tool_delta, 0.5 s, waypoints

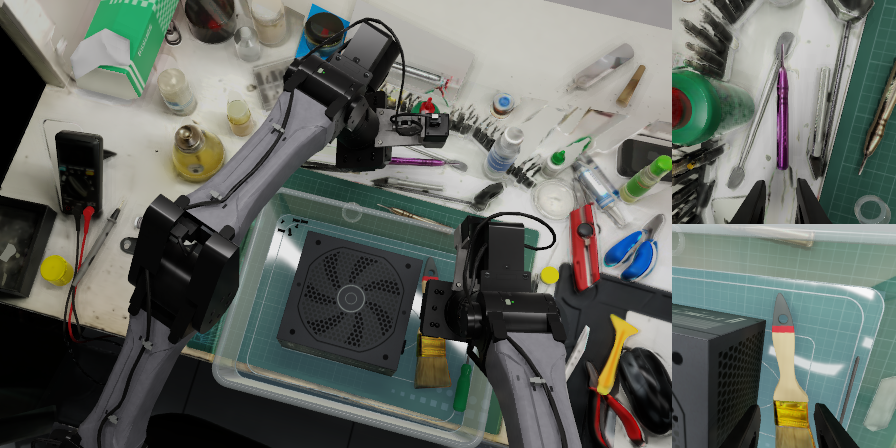R 140 892 160, -16 96 23, 98 19 -11, 40. L 65 911 390, 38 92 7, -5 10 -99, 24. Camera 963, 0 96 29, 100 0 0

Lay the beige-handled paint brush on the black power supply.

R498500505500505501499 L492503525501496500495
